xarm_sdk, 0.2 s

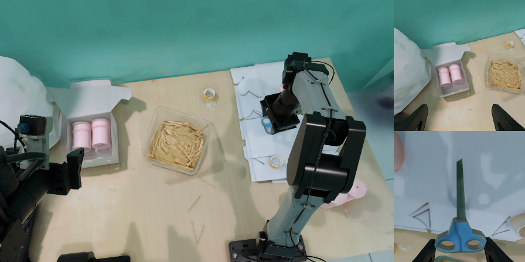R 347 -306 67, -1 14 -99, -98 -20 -1, 59. L 235 204 308, 77 -14 -62, -22 -97 -5, 81. Camera 14 -44 849, 39 -5 -92, -12 -99 0
right.set_servo_cartesian([347.1, -306.3, 67.2, -179.1, 7.8, -78.3])
right.set_gripper_position(546)
left.set_servo_cartesian([234.9, 204.0, 307.6, -175.1, -51.3, -16.7])
left.set_gripper_position(744)

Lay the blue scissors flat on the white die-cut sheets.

right.set_servo_cartesian([345.4, -305.0, 34.7, -180.3, 8.5, -78.8])
right.set_gripper_position(504)
left.set_servo_cartesian([237.1, 205.2, 296.9, -174.7, -49.1, -17.1])
left.set_gripper_position(754)
